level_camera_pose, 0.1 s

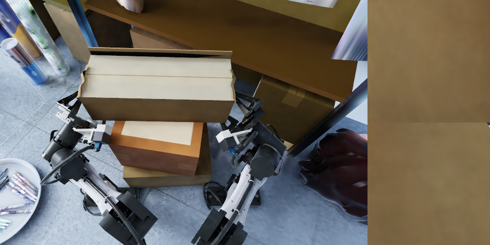R 126 529 353, -71 -23 67, 31 -95 -1, 90. L -245 522 361, 52 -24 82, 29 95 9, 90. Camera 890, 1 87 49, 100 -1 0
R531632338429477567531405499090 L439630340552476582529595509090

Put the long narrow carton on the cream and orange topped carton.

R531638339428482567530405508088 L437638342554484583533595497088
